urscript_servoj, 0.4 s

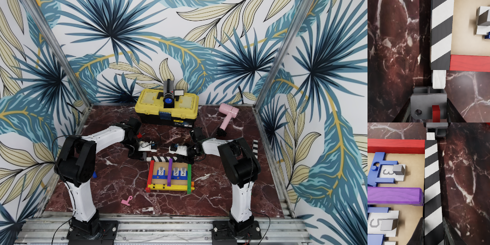R joints 23 113 62 -16 -39 -59, 330 -45 27, 2 70 -72, 100 0 2, 22. L joints -18 113 76 -47 15 69, 344 144 33, -1 -27 -96, -100 -2 1, 42. Camera -109 -63 898, 62 -1 -79, 0 -100 2
servoj([0.4078, 1.9793, 1.0881, -0.2722, -0.6755, -1.0283]) # right
rq_move(194) # right
servoj([-0.3203, 1.9705, 1.3265, -0.8244, 0.2596, 1.2076]) # left
rq_move(138) # left

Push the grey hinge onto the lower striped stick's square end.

servoj([0.4070, 1.9935, 1.1003, -0.2795, -0.7003, -1.0161]) # right
rq_move(228) # right
servoj([-0.3017, 1.9620, 1.2792, -0.7751, 0.3186, 1.2220]) # left
rq_move(168) # left
